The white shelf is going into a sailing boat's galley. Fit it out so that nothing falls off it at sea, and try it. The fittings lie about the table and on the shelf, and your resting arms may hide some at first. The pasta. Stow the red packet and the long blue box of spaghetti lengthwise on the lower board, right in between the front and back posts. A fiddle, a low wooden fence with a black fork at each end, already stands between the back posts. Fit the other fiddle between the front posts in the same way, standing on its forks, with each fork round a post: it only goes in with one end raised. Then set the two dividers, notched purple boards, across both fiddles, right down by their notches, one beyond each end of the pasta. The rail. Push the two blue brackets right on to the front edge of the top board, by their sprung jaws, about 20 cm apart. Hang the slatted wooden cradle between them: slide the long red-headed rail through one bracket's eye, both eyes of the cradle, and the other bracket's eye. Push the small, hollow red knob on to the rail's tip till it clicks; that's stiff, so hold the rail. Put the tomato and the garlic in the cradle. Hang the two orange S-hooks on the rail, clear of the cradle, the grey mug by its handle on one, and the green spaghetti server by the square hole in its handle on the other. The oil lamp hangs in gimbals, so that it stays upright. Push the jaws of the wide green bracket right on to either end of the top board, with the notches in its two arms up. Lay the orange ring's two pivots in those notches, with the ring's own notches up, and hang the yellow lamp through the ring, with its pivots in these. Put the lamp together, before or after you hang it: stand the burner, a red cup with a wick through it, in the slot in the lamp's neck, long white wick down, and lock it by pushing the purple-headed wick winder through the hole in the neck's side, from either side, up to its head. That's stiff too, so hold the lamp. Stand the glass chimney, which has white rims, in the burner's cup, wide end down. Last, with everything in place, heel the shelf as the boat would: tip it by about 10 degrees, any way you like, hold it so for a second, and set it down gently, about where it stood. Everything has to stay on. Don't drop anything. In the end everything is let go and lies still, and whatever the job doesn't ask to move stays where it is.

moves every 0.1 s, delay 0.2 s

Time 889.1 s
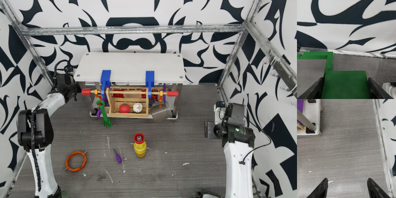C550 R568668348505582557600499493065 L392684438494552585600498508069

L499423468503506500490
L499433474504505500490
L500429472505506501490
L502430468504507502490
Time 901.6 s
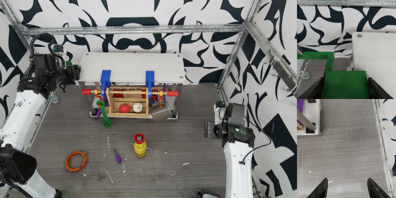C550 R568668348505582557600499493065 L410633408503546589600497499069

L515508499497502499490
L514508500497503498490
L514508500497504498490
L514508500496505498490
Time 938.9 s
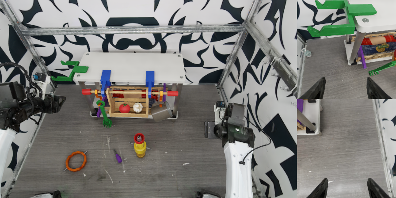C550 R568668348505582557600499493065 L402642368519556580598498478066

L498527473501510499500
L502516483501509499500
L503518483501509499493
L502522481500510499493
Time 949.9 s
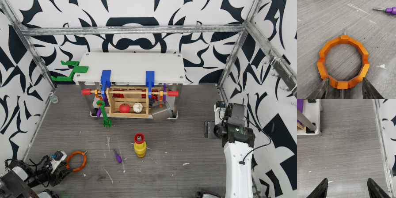C550 R568668348505582557600499493065 L401715324550566556575499434052

L495502502500501504500
L495502502500501504500
L495502502500501504500
L495502502500501504500
L495502502501501504500
L495502502501501504500
L495502502501501504500
L495502502501501504500
L495502502501501504500
L495501502501501504500
L496501502501501503500
L497501502
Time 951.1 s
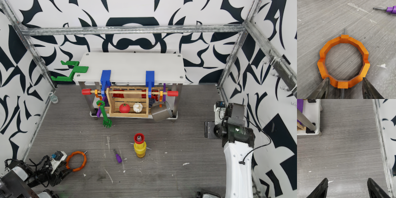C550 R568668348505582557600499493065 L401715324550567556575499434052

L497501502
L497500502
L497500501
L497500501
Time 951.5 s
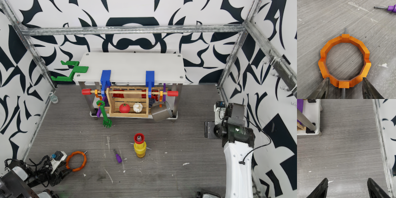C550 R568668348505582557600499493065 L401715324549567556575500434052

L498500501
L498500501
L498500501
L498500501
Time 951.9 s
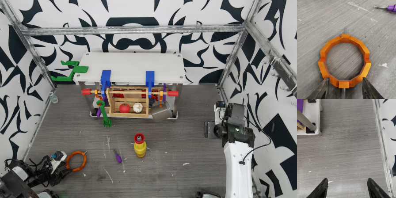C550 R568668348505582557600499493065 L401716324549567556575500434052

L498500501
L498500501
L498500501
L498500501
L498500501
L498500501
L498500502
L498499502
L498499502
L498499502
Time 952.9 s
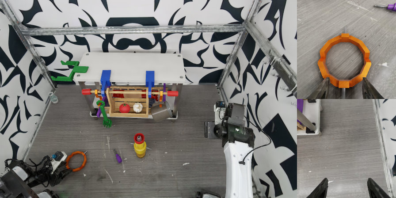C550 R568668348505582557600499493065 L400716324549567556575500433052

L498499502
L498499502
L498499501
L498499501
L498499501
L499499501
hold
L499499501
L499499501
L499499501
L499499501
L499499501
L499499501
L499499501
L499499501
hold
L500499501500500501460
L500499500500500501460
L500500500500500500468
L500500500500499500485
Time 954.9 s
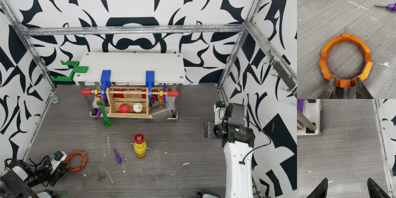C550 R568668348505582557600499493065 L400716325549567556574502433016

L500500500500499500486
L500500500500499500486
hold
hold
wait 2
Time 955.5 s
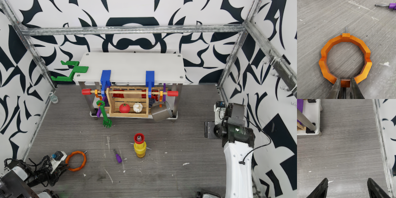C550 R568668348505582557600499493065 L400715325548568556575502433016

hold
hold
L501484499
L502467499
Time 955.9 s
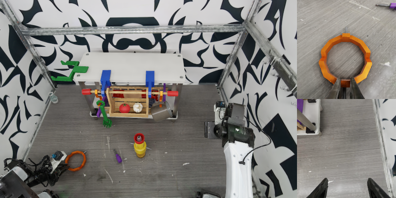C550 R568668348505582557600499493065 L399715325548568556575502434016

L501452505499499498490
L501446510499497496490
L498451524496491493490
L494457537494486490490
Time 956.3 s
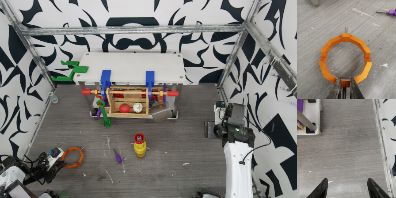C550 R568668348505582557600499493065 L397703328544568559575509435016

L486458549495482491490
L476458556496479493490
L470456561498479496490
L468456562500480498490
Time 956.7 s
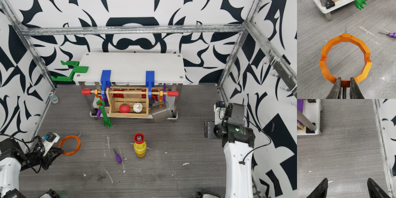C550 R568668348505582557600499493065 L396691339542568560582499443016

L468454562501482500490
L467453561502483502490
L468452561503485503490
L468451560504486504490
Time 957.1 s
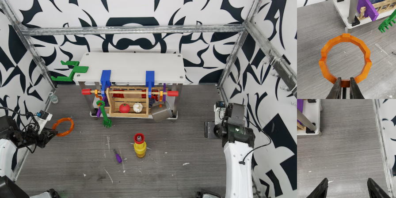C550 R568668348505582557600499493065 L387678357533569564590496457016

L469450558504487504490
L471449556504487504490
L474448554503488504490
L476447552503488504490
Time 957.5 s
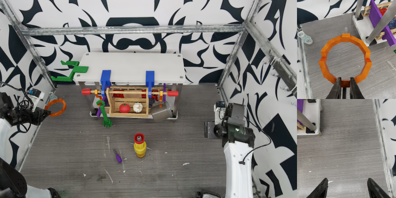C550 R568668348505582557600499493065 L378664376523569569595499469016

L481444548503488503490
L485443544503487503490
L499440534503485501490
L510438527503484499490
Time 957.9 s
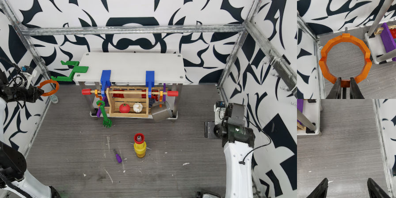C550 R568668348505582557600499493065 L372647393514568572598503478016

L515456513501487498490
L512476503500489498490
L505497496497491498490
L502499498498493499490
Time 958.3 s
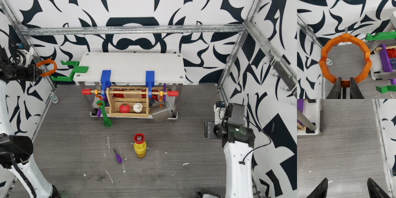C550 R568668348505582557600499493065 L378630400508565576599503488016

L501491501502495501490
L504486504505496502490
L505483505506497502490
L504482505507497503490
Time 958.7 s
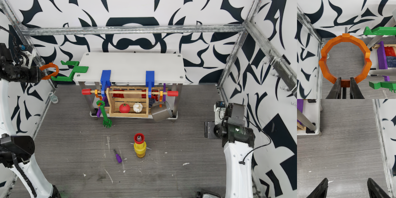C550 R568668348505582557600499493065 L380634398506570571600498493016

L501481505507498503490
L498481505508498504490
L497480504508498504490
L497480505508498504490
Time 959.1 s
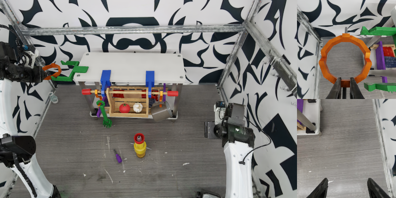C550 R568668348505582557600499493065 L381634398506571570600498494016

L497480505508499504490
L498480505508499504490
L498480505508499504490
L498479505508499504490
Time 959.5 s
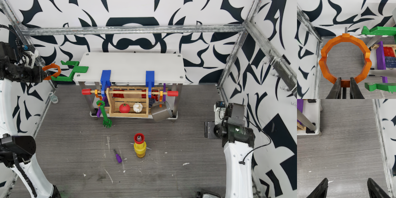C550 R568668348505582557600499493065 L381634398505571570600498495016

L498479505508499504490
L498479505509499504490
L498481506508499504490
L498481506508499503490
L498480506509499504490
L498480506509500504490
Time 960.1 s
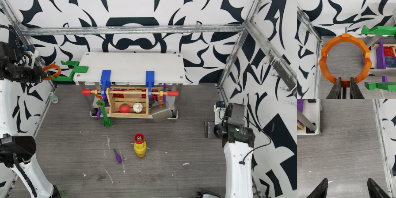C550 R568668348505582557600499493065 L381634397505571570600498495016

L498480506509500504490
L498478506509500504490
L498477506509500504490
L500500500500500500490
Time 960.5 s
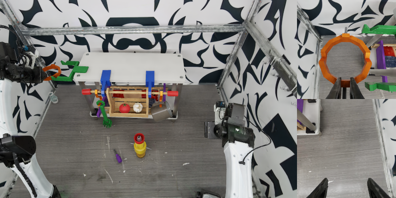C550 R568668348505582557600499493065 L381635397505572570600497495016

hold
hold
L499495504
L498492506504500501490
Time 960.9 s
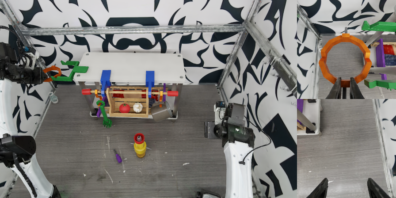C550 R568668348505582557600499493065 L382636396506574567600496495016

L498492506505500501490
L498486508507500502490
L497476511511500504490
L496469513514500505490
L496469512514500505490
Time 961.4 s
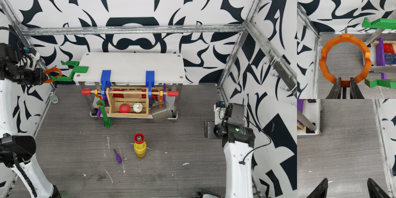C550 R568668348505582557600499493065 L382637396506574567600496495016

L496473511513500505490
L497477509511500504490
L497478507510500504490
L498479506509500504490
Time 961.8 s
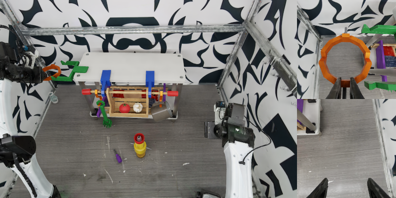C550 R568668348505582557600499493065 L381634398505571570600498495016

L498479505509500504490
L498479505509500504490
L498479505509500504490
L498479505508500504490
L498479505508499503490
L498480504508499503490
